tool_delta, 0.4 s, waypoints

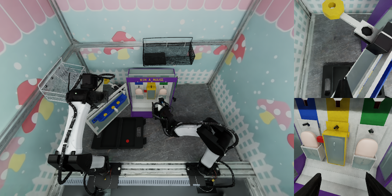R 75 703 514, -21 12 97, 98 -3 22, 70. L -263 569 459, 0 79 61, 100 1 -1, 0. Camera 881, 0 78 62, 100 1 0

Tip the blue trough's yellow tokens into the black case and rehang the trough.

R511449465526480488491 L482509497498495503500
